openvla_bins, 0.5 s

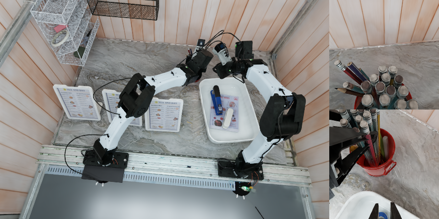R 250 -200 955, -40 -16 90, 83 -49 28, 14. L 164 -261 985, 18 -59 79, 98 20 -7, 31. Camera 921, 2 -46 -89

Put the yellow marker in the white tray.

128 128 128 128 128 128 36 128 94 59 133 129 127 0
